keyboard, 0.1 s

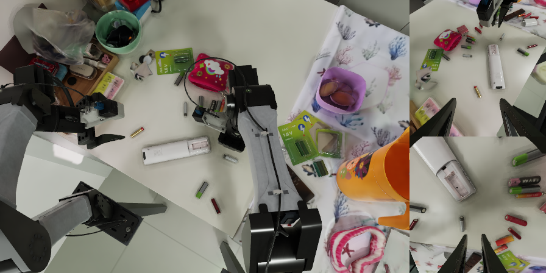R 69 691 177, -9 100 -4, 38 7 92, 25. L -218 622 200, 68 71 16, 15 7 -99, 73. Camera 758, 0 97 26, 100 0 0

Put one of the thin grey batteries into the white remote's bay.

R> d21 w2 e6 l1 x1 L> d14 f13 s10 x1
